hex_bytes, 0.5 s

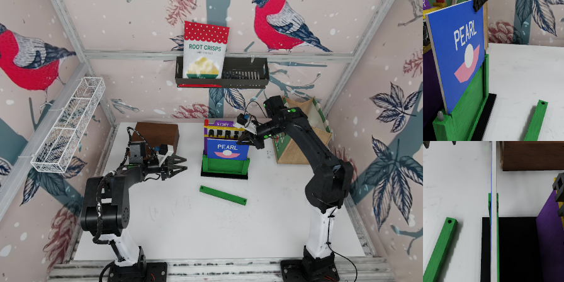R 127 678 547, -77 64 4, 7 3 100, 4. L -94 738 480, 98 9 16, 16 -3 -99, 35. Camera 919, 2 78 63, 100 -2 0

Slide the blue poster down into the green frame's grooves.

80C7FD8287FB7F97FFFFF8008008008008008009FB
